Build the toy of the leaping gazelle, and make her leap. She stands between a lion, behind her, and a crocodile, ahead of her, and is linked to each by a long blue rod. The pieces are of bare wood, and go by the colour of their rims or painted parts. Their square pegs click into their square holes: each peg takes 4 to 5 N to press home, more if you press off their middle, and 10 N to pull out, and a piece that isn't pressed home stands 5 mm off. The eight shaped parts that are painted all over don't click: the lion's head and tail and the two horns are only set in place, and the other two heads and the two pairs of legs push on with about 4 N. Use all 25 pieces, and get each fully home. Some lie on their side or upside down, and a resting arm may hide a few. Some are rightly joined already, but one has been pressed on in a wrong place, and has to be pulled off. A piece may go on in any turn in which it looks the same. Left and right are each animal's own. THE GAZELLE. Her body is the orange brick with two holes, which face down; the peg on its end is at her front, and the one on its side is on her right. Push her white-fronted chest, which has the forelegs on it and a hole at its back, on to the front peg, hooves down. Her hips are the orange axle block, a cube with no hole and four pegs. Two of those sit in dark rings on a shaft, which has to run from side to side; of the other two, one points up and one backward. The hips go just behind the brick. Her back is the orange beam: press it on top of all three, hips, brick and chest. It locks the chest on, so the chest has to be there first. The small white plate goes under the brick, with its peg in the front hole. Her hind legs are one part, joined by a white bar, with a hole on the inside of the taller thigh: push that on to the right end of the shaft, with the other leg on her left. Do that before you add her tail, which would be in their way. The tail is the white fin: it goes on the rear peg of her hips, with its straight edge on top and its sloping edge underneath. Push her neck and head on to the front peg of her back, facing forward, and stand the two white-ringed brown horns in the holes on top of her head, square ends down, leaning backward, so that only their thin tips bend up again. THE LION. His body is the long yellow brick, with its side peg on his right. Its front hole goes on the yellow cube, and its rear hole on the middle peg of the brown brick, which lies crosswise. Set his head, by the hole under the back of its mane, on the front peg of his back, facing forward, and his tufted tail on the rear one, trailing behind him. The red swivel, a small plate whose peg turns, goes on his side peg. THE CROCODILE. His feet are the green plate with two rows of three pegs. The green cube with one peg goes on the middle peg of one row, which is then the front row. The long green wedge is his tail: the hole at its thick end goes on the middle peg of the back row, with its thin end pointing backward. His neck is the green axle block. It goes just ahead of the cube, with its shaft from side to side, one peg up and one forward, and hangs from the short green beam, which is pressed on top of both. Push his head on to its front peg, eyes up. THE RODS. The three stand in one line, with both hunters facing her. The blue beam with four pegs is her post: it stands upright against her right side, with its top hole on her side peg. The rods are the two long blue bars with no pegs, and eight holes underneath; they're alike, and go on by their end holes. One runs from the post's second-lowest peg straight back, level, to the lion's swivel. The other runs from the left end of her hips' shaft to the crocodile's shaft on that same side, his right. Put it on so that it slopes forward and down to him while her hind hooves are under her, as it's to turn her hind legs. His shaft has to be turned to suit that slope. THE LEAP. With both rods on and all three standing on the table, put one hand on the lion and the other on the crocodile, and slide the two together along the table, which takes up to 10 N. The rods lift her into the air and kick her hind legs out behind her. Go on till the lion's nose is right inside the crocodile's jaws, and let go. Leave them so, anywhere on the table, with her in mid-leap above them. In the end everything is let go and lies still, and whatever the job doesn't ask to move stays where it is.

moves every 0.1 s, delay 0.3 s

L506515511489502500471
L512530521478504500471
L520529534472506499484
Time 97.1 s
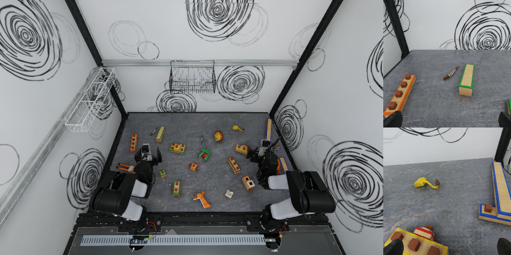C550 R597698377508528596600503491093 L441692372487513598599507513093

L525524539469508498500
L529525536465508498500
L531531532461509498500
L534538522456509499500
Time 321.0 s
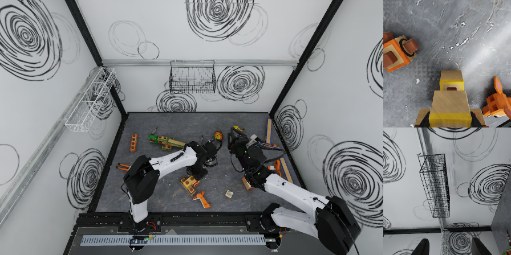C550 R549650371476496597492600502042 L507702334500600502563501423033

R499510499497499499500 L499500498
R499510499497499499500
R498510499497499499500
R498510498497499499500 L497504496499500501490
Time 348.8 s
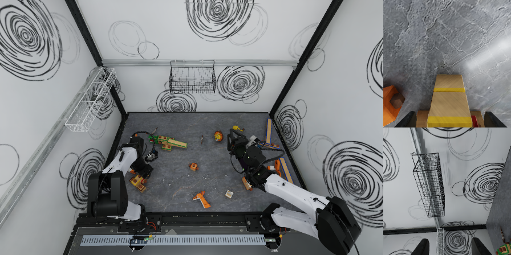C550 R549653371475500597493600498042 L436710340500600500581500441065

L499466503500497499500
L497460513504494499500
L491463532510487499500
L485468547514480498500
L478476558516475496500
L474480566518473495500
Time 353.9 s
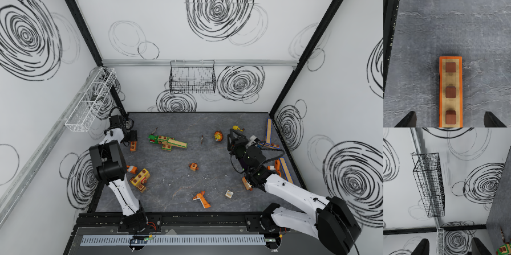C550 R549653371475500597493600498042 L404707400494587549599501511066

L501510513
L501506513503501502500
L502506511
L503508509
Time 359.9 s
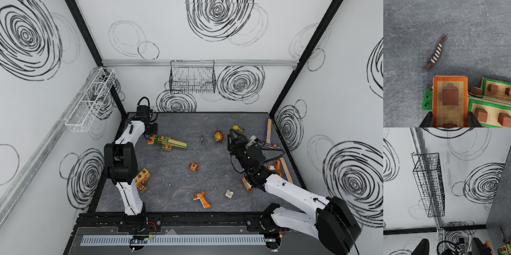C550 R549653371475500597493600498042 L444694403502588548600500495032

L528489484503502500490
L528488484503502500490
L527489484503502500490
L531491479503503500490
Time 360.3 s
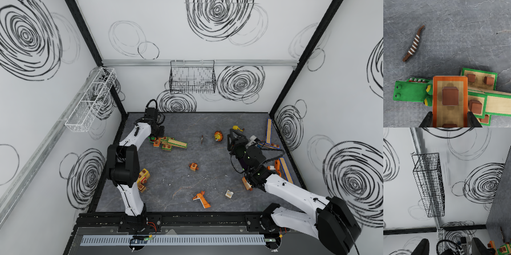C550 R549653371475500597493600498042 L455695398504589546600500491032

L525490482503502500490
L525490481503502500490
L524490481504502500490
L528492476503503500490
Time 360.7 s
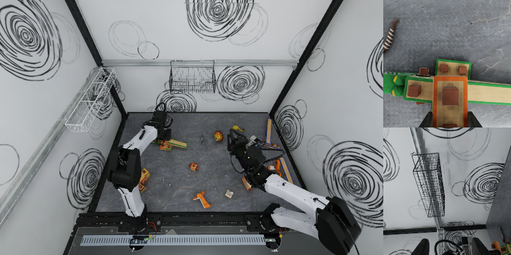C550 R549653371475500597493600498042 L465696392506589546599500486032

L522491480503502500490
L522491480503502499490
L522492477504502499490
L526494472503503500490
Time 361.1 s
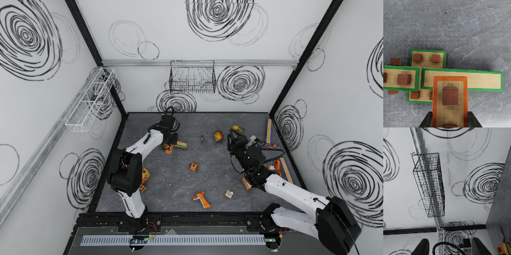C550 R549653371475500597493600498042 L475696386509589545598500481032

L520493477503503500490
L519492478504502499490
L518494475504502499490
L521495469503503500490
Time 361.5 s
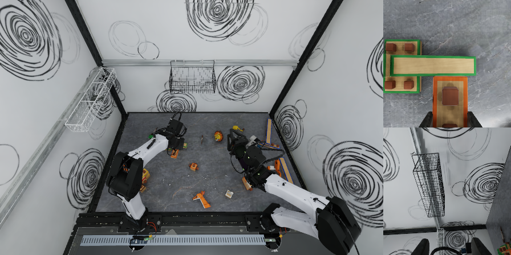C550 R549653371475500597493600498042 L484697379512589545597500475032

L518493476503503499490
L516494476503502499490
L514496473504502499490
L516498466503503500490
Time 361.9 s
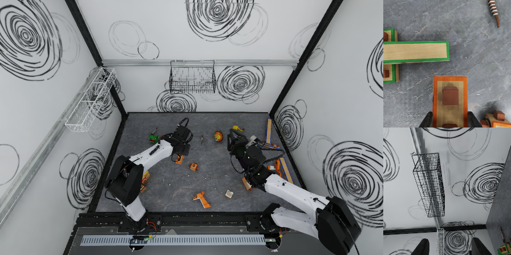C550 R549653371475500597493600498042 L492698370514588545595500470032

L514495473503503499490
L511495476504502499490
L508497478504502498490
L507499476504502499490
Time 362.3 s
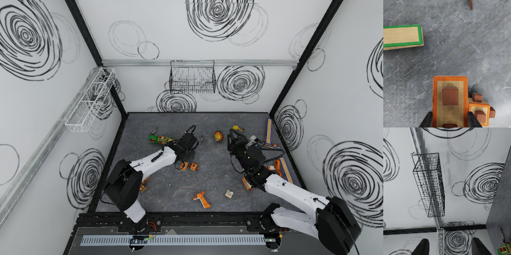C550 R549653371475500597493600498042 L499699360517588544593500464032

L508498479503502499490
L504499486503501499490
L501501491503501499490
L498503492503501499490
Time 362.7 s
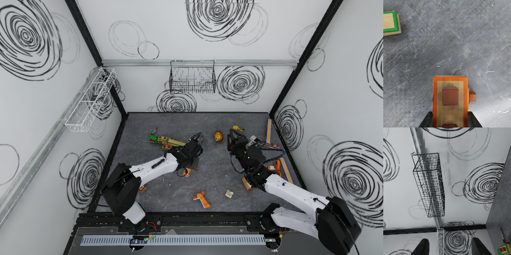C550 R549653371475500597493600498042 L503701353520588544592500460032

L498501493503500499490
L497499495503500499490
L496499497
L494500497502499500490
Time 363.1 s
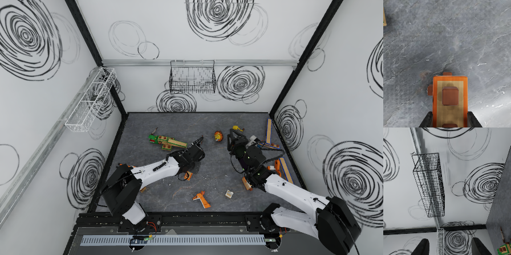C550 R549653371475500597493600498042 L504704350520588544591500458032

L493502497
L494501497502500501490
L494500497
L494499497
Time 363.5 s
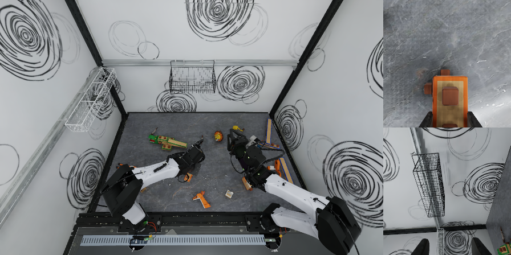C550 R549653371475500597493600498042 L504705350521587544591499458032

L494498498
L494498498
L494498498
L494498498
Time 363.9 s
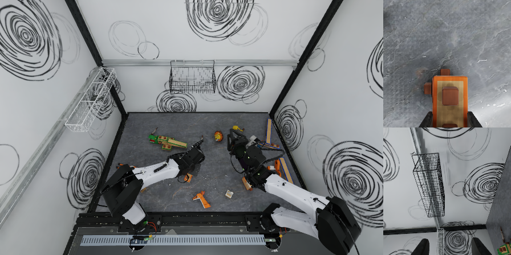C550 R549653371475500597493600498042 L504705349521587544591499458032

L494498498
L494498497
L494498497
L495497498
L496495499
L496495499
L496495499
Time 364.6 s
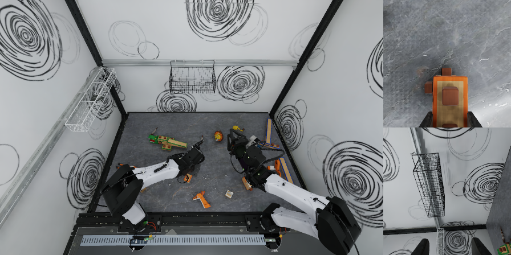C550 R549653371475500597493600498042 L503706349520588544591500458032

L496495499
L496495499
L496495499
L497496499
L497498499
L498501499
L498502499
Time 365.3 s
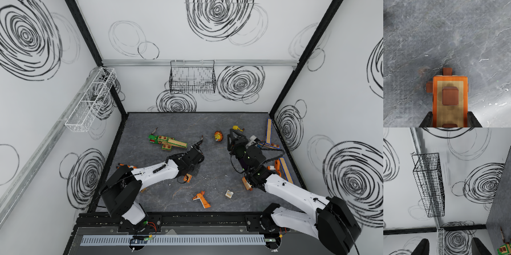C550 R549653371475500597493600498042 L503705349521587545591500458032

L498501499
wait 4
L496506497499500501490
L494509496498499502490
L493511496
L495509498
L498506499
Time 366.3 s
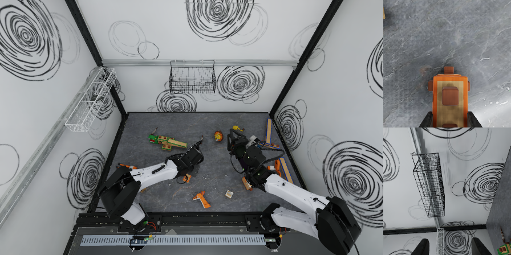C550 R549653371475500597493600498042 L502706348520587545591501458032

L500503500
L503498504501499499490
L505494508502499498490
L505494507
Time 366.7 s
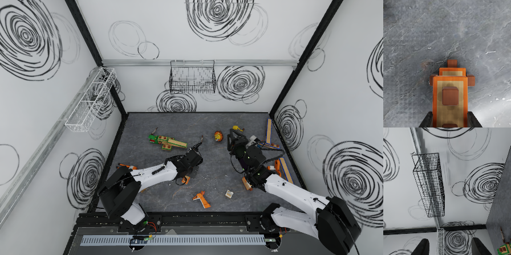C550 R549653371475500597493600498042 L501707348519587544591501458032

L505494507
L506494507
L506494507
L506494506
L506495506
L506494507
L505495507
L505495507
L506495506
L506495506
L505495506
L505495506
L505495506
L505495506
L505495506
L505495506
L506495506
L505495506
L505496505
L503498503
L502499503
L503499503
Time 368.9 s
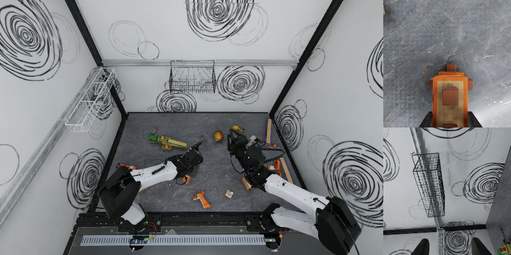C550 R549653371475500597493600498042 L502706349520587546591501458032

L503499503
L503499503
L502499503499500500490
L501500503498501500490
L500501502
L498504500497501501490
L498506498497500501490
L499506498497500501490
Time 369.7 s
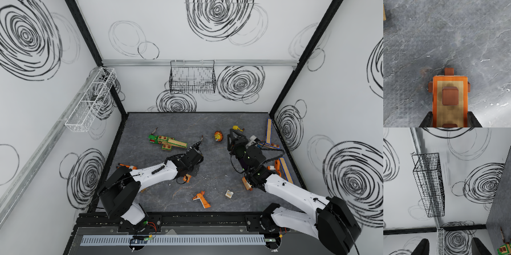C550 R549653371475500597493600498042 L502705350521586547591500458032

L499506498497500501490
L499506498497500501490
L499506498497500501490
L498506498497500501490
L499505498497500501490
L499502498
hold
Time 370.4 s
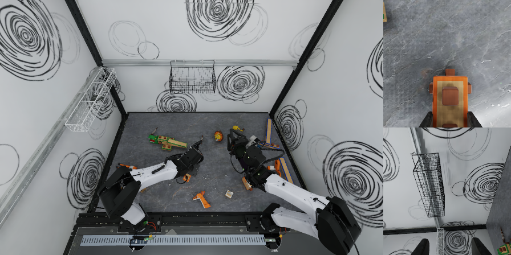C550 R549653371475500597493600498042 L502706350520586546591501458032

hold
hold
L501502498
L502502498500500500490
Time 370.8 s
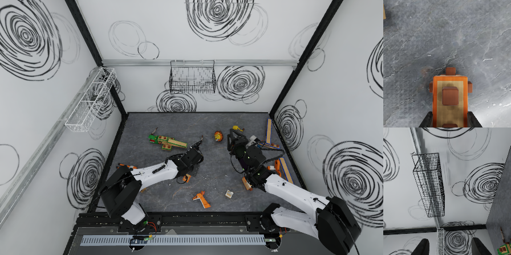C550 R549653371475500597493600498042 L502706349520587546591501458032

L502502499
L502503499
L502504499
L502504500
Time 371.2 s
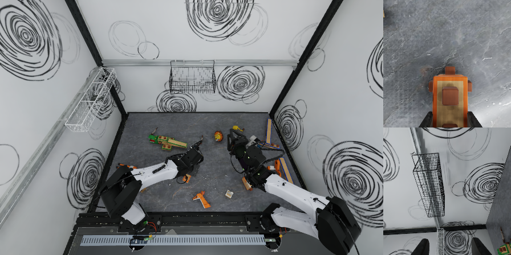C550 R549653371475500597493600498042 L502706349520587545591501458032

L502504500500500501490
L502504500
L502504500
L502504501
L502504501
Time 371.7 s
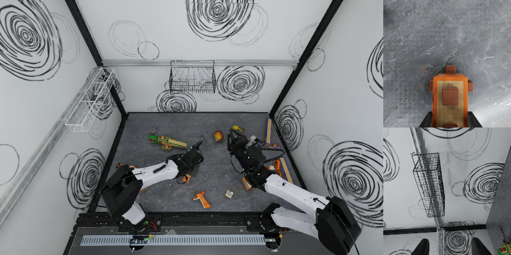C550 R549653371475500597493600498042 L502707349519588544591502458032

L501506501500499500490
L506502501501500496490
L512498502503501492490
L505504496500501495490
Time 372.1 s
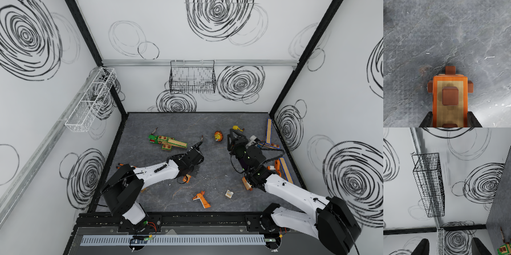C550 R549653371475500597493600498042 L502708349519588544591502458032

L495512488496501501490
L486512490497498505490
L481511495499496507490
L487505501502496503490
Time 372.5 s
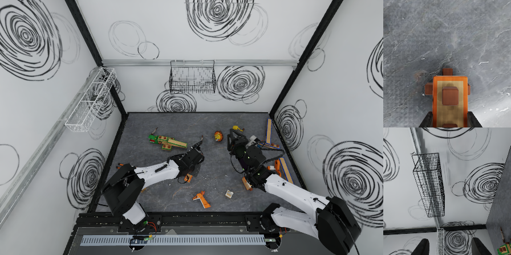C550 R549653371475500597493600498042 L504708350522586545590499457032

L494499506505496500490
L496501502503497500490
L496503499501498500490
L495505495499499500490
L495507493498500501490
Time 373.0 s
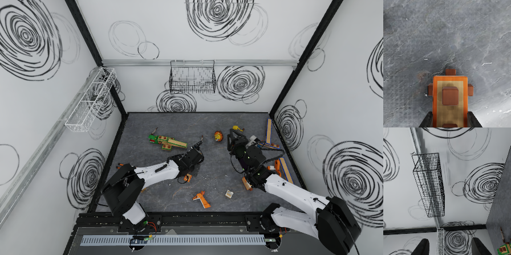C550 R549653371475500597493600498042 L503707351521586547591500458032

L495507493
L496506493
L495506493
L495506493
L496506493
L496506493
L496506493
L496506493
L496506494
L496506494
L496506494
L496506494
L496506494
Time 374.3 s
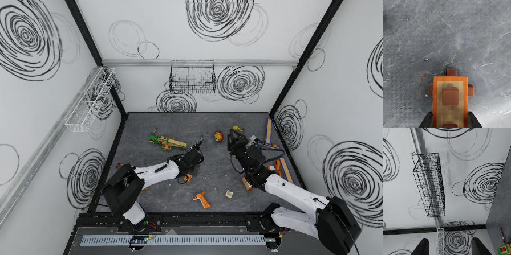C550 R549653371475500597493600498042 L503708351521586547591500458032

L496505494
L496505494
L496505495
L496505495
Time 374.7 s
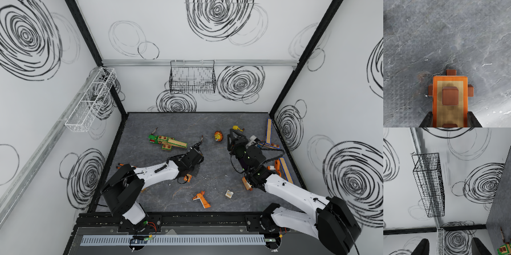C550 R549653371475500597493600498042 L503708351522585547591500459032

L496505495
L496505495
L496505495
L496505495
L496505495
L497505496
L497504496
L494512493495502504490
L491520490491503506490
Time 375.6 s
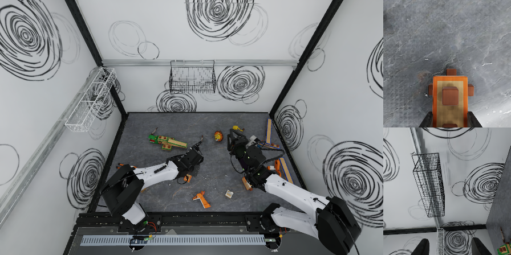C550 R549653371475500597493600498042 L503708351522585547591500459032

L487526483488503509490
L482532477485503511490
L476538470482503513490
L471544464479504516490
L471544464479504516490
L472544464479503516490
L472543464479503515490
L472544464479503515490
L481533476485503511490
L489521487491502507490
L495514494494502504490
L500506501498502502490
L500506500498502502490
L500506500498502502490
L499507500497501502490
L499507500497501502490
L499507500497501502490
L499507500497501502490
L499507500497501502490
L499506500498501502490
L499506500498501502490
L499506500498501502490
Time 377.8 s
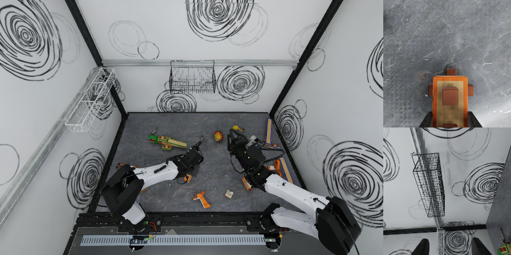C550 R549653371475500597493600498042 L503708351522585547591500458032

L495511492494502504490
L490516485491503507490
L491516483490503507490
L491516481490503507490
L491517480490503507490
L491517479490503507490
L490518480490503507490
L489518479489503507490
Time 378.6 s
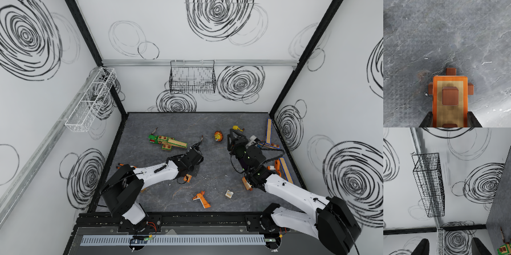C550 R549653371475500597493600498042 L503708350522586546591500458032

L492514484492503506490
L492514484493503506490
L494513490495502505490
L495512495498501504490
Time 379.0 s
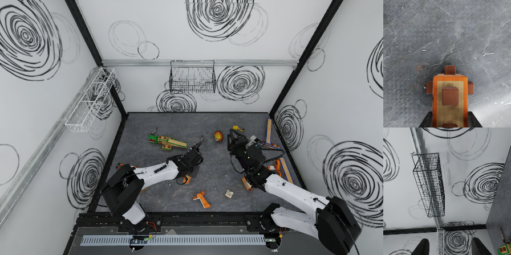C550 R549653371475500597493600498042 L502709348521588542590499457032

L495512496498501504490
L499506501501500502490
L504500507504500499490
L504500506503500499490
L503500505
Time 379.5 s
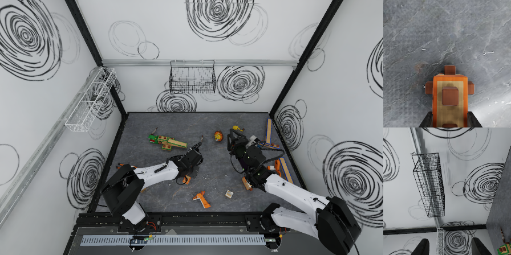C550 R549653371475500597493600498042 L502710348521588542590499457032

L504500505
L504500505
L504500505
L504500505
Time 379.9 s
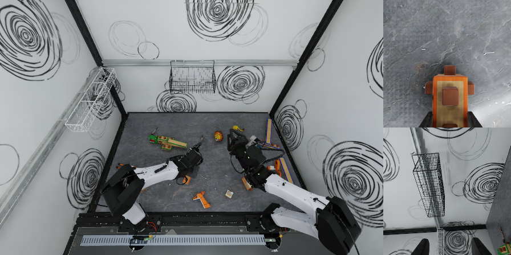C550 R549653371475500597493600498042 L502710348521588543590499457032

L504500505
L504500505
L503499504
L503499504
L502499504
L495510494498501503490
L488522484494501507490
L479531476490501509490
L471540467485501511490
L464545459478501515490
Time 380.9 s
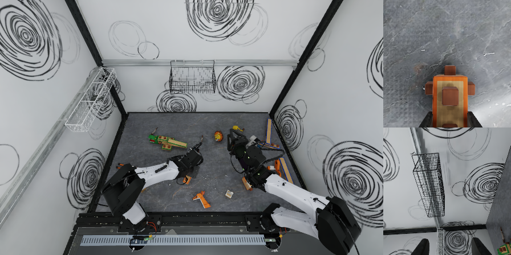C550 R549653371475500597493600498042 L502710348521588543590500457032

L458551449471501519490
L459550450471502521490
L462547450472502522490
L461546450475503522490
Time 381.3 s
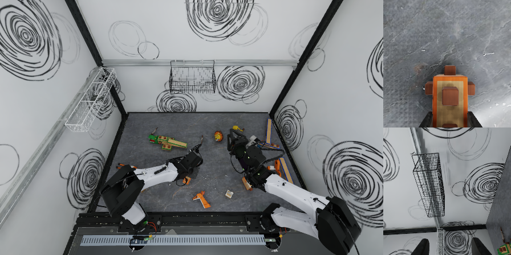C550 R549653371475500597493600498042 L502710348522587545590500457032

L461547449477503521490
L458549450478502519490
L456550450478501518490
L457549451476501517490
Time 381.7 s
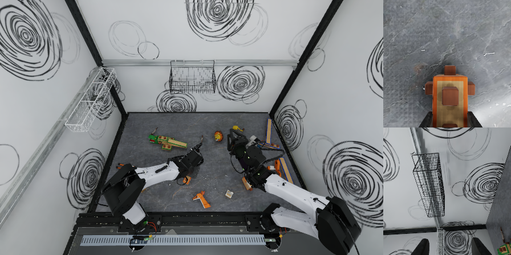C550 R549653371475500597493600498042 L502710348520588544590501457032

L457549451474501517490
L459546452473501518490
L460546452471501519490
L461546451472502520490
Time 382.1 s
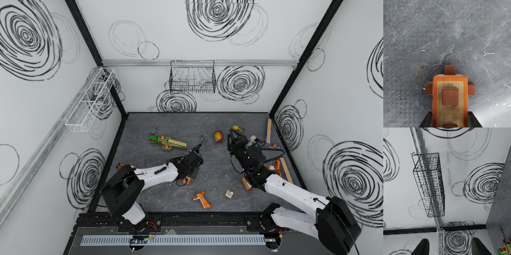C550 R549653371475500597493600498042 L502710348522587545590500457032

L462546450474502522490
L474533467484501514490
L485519484493500506490
L492509495498500502490
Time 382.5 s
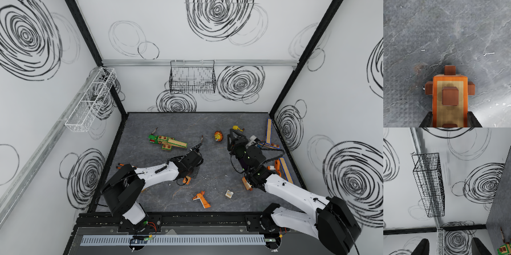C550 R549653371475500597493600498042 L502710348521587544590500457032

L500501504502499499490
L500501503
L500502501
L500502501
